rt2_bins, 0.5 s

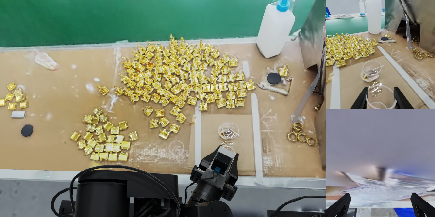R 111 -535 233, 84 -3 -54, 0 -100 5, 95. L 161 -56 42, 87 -43 -24, -45 -89 -2, 40. Camera 1 3 696, 39 14 -91, 5 -99 -13

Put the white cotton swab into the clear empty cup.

0 128 128 128 128 128 128 0 128 128 128 127 128 128 96
